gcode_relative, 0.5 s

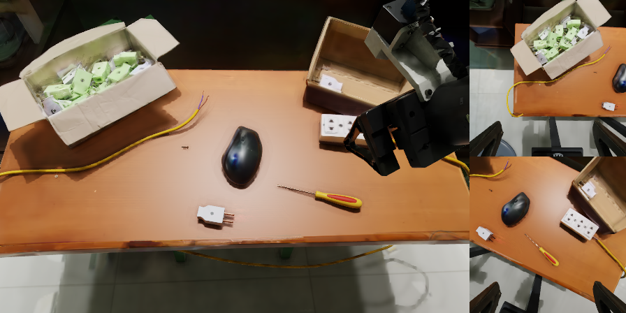R 253 -183 230, 40 20 -89, 44 -90 0, 93. L 274 277 303, 45 0 -89, 2 -100 1, 93. Camera 54 5 553, 45 -3 -89, -3 -100 2

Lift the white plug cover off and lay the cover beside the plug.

T1 G91 G1 X-7.1 Y48.1 Z-39.6 A0.1 B-0.2 C13.6 S51.7
